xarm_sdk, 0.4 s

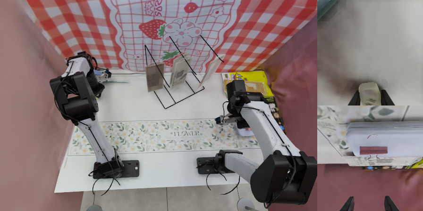R 172 -355 130, -4 -66 -75, 100 -6 -1, 40. L 376 360 22, -10 10 -99, -63 -78 -1, 27. Camera -30 55 799, 39 -3 -92, -4 -100 1
right.set_servo_cartesian([171.8, -355.5, 129.9, -179.5, 41.1, 87.1])
right.set_gripper_position(358)
left.set_servo_cartesian([376.3, 359.8, 22.0, -179.2, 8.0, -38.6])
left.set_gripper_position(244)

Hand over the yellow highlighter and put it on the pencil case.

right.set_servo_cartesian([171.6, -355.6, 129.7, -179.4, 41.1, 87.1])
right.set_gripper_position(363)
left.set_servo_cartesian([376.3, 359.8, 22.1, -179.2, 8.0, -38.5])
left.set_gripper_position(170)
